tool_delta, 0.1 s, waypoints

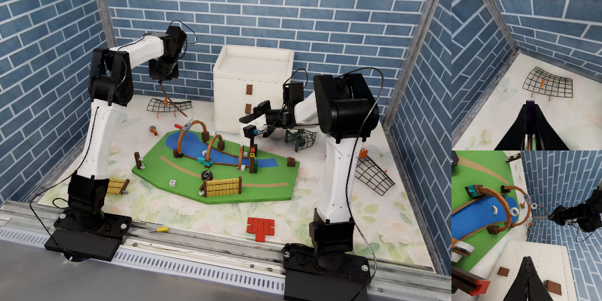R 59 544 859, -84 32 44, -23 -94 24, 0. L -248 508 1098, -37 69 62, 92 20 33, 12. Camera 704, 0 62 79, 100 0 0

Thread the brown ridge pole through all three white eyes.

R500500500500500500500 L497502504500499501488
